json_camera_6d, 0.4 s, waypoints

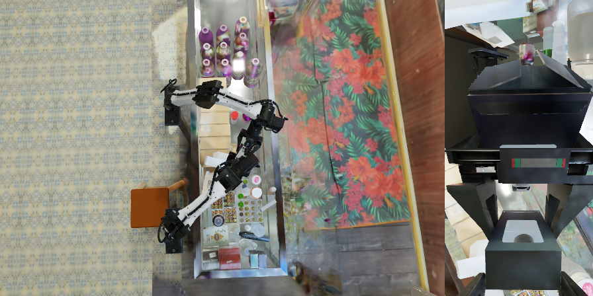R 81 45 1255, 20 -31 93, 92 40 -6, 63. L 98 18 1303, -37 87 33, 91 40 -5, 59. Camera 1454, 0 -16 -99
{"right": {"position": [0.081, 0.045, 1.255], "rotation": [0.349, -0.862, -0.367, 0.916, 0.397, -0.061], "gripper": 0.063}, "left": {"position": [0.098, 0.018, 1.303], "rotation": [0.178, -0.279, 0.944, 0.913, 0.404, -0.053], "gripper": 0.059}}

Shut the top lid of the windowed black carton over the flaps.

{"right": {"position": [0.082, 0.043, 1.251], "rotation": [0.345, -0.859, -0.377, 0.916, 0.396, -0.064], "gripper": 0.062}, "left": {"position": [0.098, 0.018, 1.304], "rotation": [0.179, -0.281, 0.943, 0.913, 0.405, -0.052], "gripper": 0.057}}
